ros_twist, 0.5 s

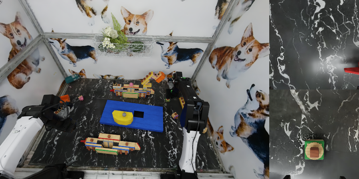R 519 -328 71, 27 5 -96, 15 -99 -1, 53. L 234 327 149, 25 2 -97, -19 -98 -7, 92. Camera -49 -51 803, 65 0 -76, 2 -100 2

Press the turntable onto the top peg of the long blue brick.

right_twist: {linear: {x: 0.000, y: 0.001, z: -0.001}, angular: {x: 0.00, y: 0.00, z: 0.00}}
right_gripper: {position: 0.053}
left_twist: {linear: {x: 0.004, y: 0.028, z: 0.008}, angular: {x: -0.06, y: -0.06, z: 0.10}}
left_gripper: {position: 0.092}
